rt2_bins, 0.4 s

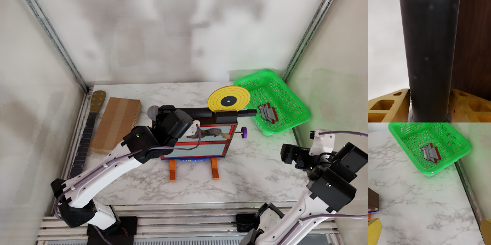R 176 -383 342, 75 -14 -65, -20 -98 -1, 92. L 310 58 367, 87 -1 -49, -49 5 -87, 33. Camera -104 1 986, 52 0 -85, -2 -100 -1

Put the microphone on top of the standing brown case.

0 128 128 128 128 128 128 0 128 128 128 128 127 129 201
